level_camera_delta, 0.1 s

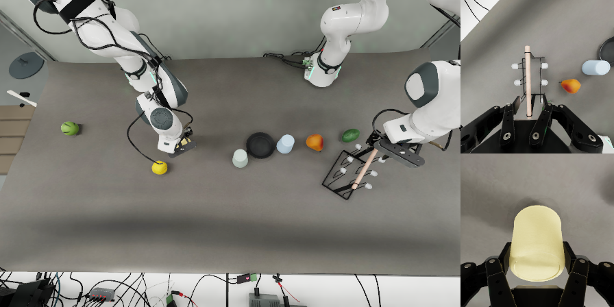R -280 850 383, -13 96 23, -88 0 -48, 69. L 523 689 244, 4 100 -2, -79 5 61, 56. Camera 936, -4 94 34, 100 4 0

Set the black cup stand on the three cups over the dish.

R495467506499498500459 L504501477503498505499
